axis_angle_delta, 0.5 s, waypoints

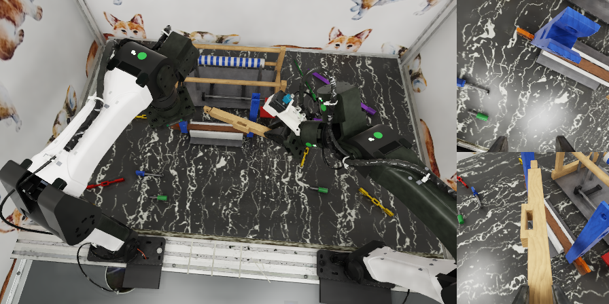R 280 -46 223, 32 72 -61, 91 -41 -2, 18. L 294 187 221, 19 3 -98, 46 -89 6, 39. Camera -33 35 801, 40 3 -92, 8 -100 1

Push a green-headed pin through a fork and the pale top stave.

right position: 6.4 3.7 6.1; rotation: 0.30 -0.10 0.95 15.5; gripper: 0.0
left position: -5.1 1.0 -4.4; rotation: 0.06 0.15 0.99 21.0; gripper: 3.9
